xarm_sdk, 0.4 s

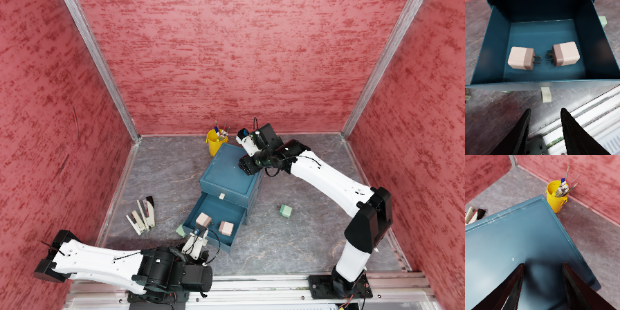R 371 -2 235, 51 40 -76, 63 -78 1, 54. L 92 164 120, 61 -27 -75, -43 -90 -2, 42. Camera -141 57 880, 65 -1 -76, -2 -100 0
right.set_servo_cartesian([371.1, -2.1, 235.1, 179.3, -40.3, 39.6])
right.set_gripper_position(508)
left.set_servo_cartesian([91.6, 163.6, 119.9, -178.3, -41.7, -26.9])
left.set_gripper_position(396)

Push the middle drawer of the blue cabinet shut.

right.set_servo_cartesian([358.8, -10.0, 209.1, 179.6, -34.7, 39.4])
right.set_gripper_position(515)
left.set_servo_cartesian([160.2, 132.4, 128.9, -181.0, -48.0, -22.4])
left.set_gripper_position(392)
